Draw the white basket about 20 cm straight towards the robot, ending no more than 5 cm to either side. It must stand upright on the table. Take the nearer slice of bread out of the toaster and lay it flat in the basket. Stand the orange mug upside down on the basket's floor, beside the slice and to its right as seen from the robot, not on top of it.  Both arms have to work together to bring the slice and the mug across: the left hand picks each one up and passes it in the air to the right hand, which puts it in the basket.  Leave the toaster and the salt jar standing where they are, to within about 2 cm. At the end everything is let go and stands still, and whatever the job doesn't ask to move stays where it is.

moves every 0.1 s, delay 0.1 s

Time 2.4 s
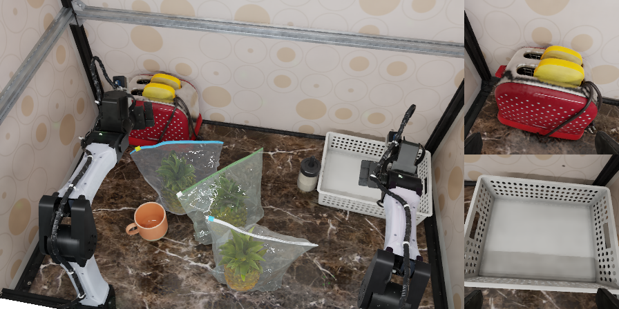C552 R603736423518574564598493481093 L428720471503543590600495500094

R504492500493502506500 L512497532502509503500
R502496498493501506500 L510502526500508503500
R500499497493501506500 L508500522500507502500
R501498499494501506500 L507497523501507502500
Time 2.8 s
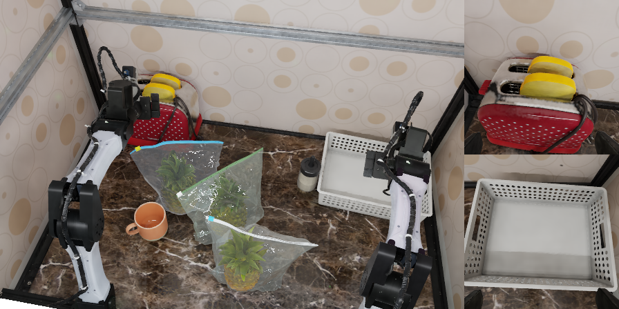C552 R604731425516578561598495480093 L433721481509543590600497491094

R501498499495501505500 L506498520501506502500
R500499498495501505500 L504500517500505502500
R500500498496501504500 L503500513500504502500
R500500499496501504500 L502499512500503501500
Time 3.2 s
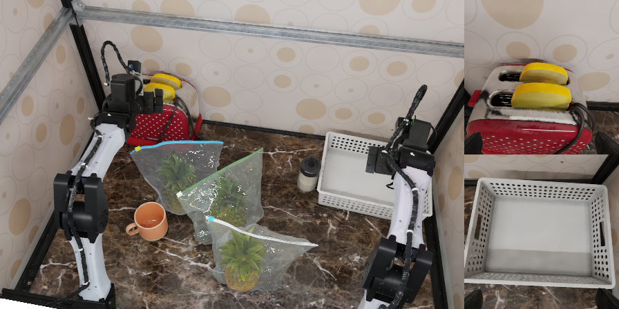C552 R605729425515580558598497480093 L435722486514543589599498486094

R501500499497501503500 L501499512501503501500
R502500500497502503500 L502498513501503501500
R501500500497502503500 L502499513501503501500
R501500500498502503500 L501499511501503501500
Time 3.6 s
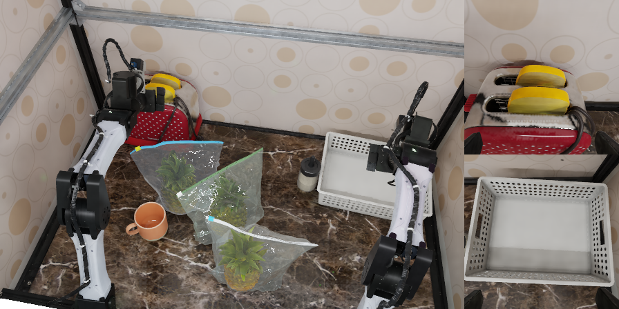C552 R605728425514582556598497480093 L436722488515544589599498484094

R501502499498501503500 L500499508
R500503499498501503500 L499498506
R501502499499501503500 L498497506
L497497506
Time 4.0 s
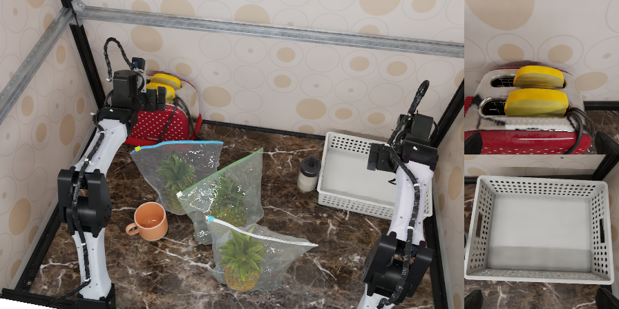C552 R605728425513582555598498479093 L437723489517544588598498482094

R501502500 L497497506
L498498505
L499499503
L500498502
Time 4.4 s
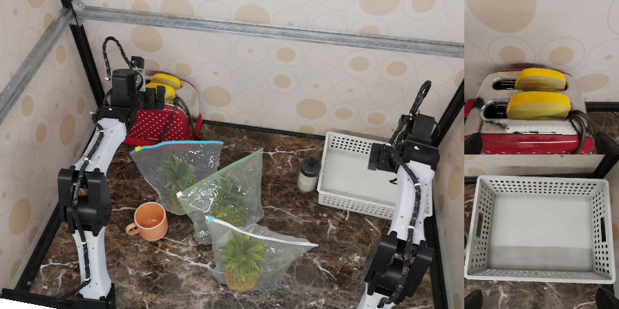C552 R606728425512583555598500478093 L436722490517544588598499482094

L500498501
L500498501
hold
hold
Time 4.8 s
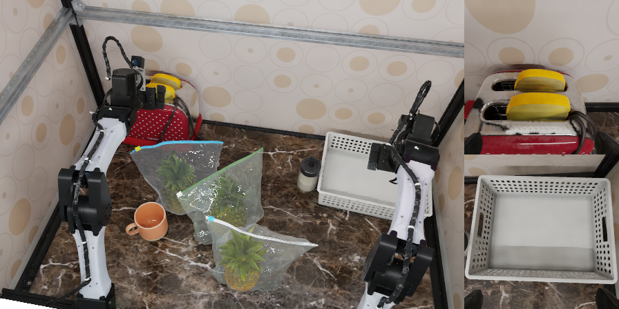C552 R606728425512583555598500478093 L437722490517543588598499481094

R501506503498500500500
R501512505497500500500
R502525510493501501500
R503537513490501501500
R503532511491501501500
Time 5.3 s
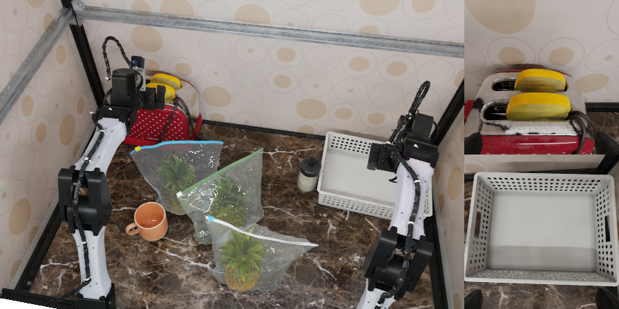C552 R606732427511585552598501478093 L436722491517543588598499481094

R503535510490502501500
R503533510490502501500
R503536514490502501500
R501531509491501500500
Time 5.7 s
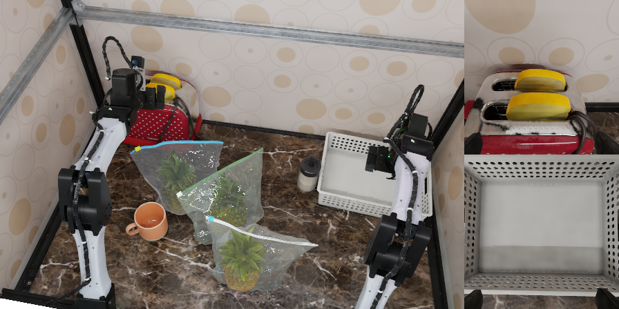C552 R609744432509590543597502476093 L436722491517543588598499481094

R499535507490500501500
R498535508490500501500
R499538512490500500500
R498532508491500500500
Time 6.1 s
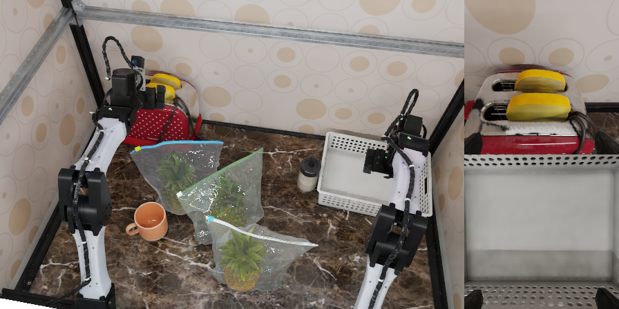C552 R610754436507593536597502475093 L436722491517543589598499481094

R496536503490500500500
R496537501491500500500
R497539502492500500500
R496543495494500500500
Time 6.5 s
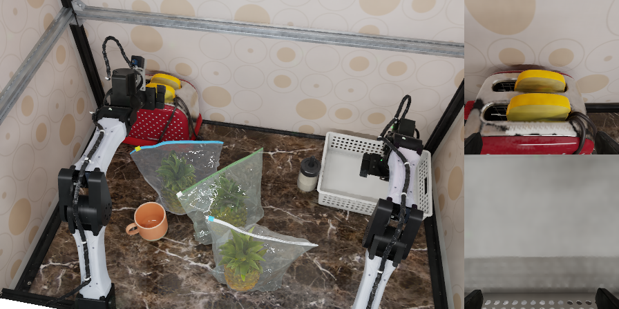C552 R610766438506596528597502474093 L436722491517543589598499481094

R494543489496500499500
R491534476
R491512471501500497500
R493486472506499495500
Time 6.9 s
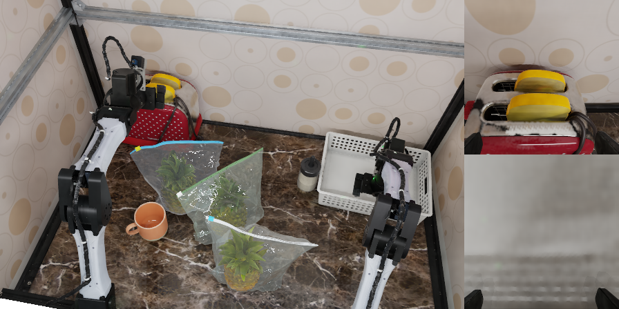C552 R608785430502599516596502473093 L436722491517543589598499481094

R494476470507499496500
R496481475505499496500
R494489469501499498500
R493495463498499498500
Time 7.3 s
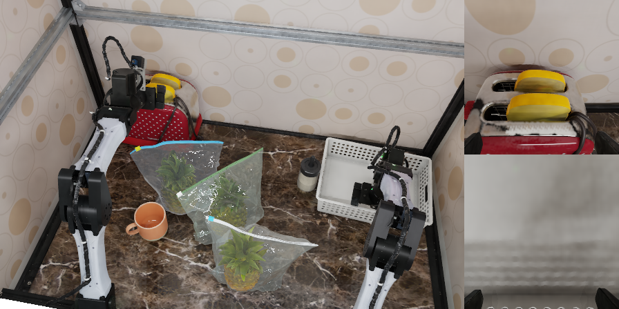C552 R605781422504598521596502473093 L436722491517543589598499481094

R493498461497499499500
R493498455495499499500 L501502504
R494498454495498499500 L501504508499499500500
R494498457495498499500 L502505509
